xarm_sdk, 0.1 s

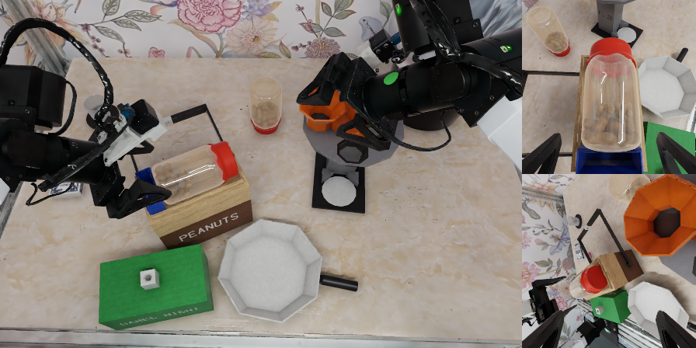R 352 -77 290, 31 64 -71, -13 -71 -70, 88. L 293 185 224, 31 -63 -72, -90 -44 0, 92. Camera 3 -1 710, 51 3 -86, 3 -100 -2
right.set_servo_cartesian([351.5, -76.7, 290.2, -135.5, -7.8, -18.2])
right.set_gripper_position(791)
left.set_servo_cartesian([292.6, 184.6, 223.8, -179.8, -44.2, -64.1])
left.set_gripper_position(823)

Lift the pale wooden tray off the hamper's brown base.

right.set_servo_cartesian([329.6, -60.2, 320.8, -121.1, -4.8, -7.5])
right.set_gripper_position(788)
left.set_servo_cartesian([292.5, 184.8, 223.7, -179.8, -44.2, -64.1])
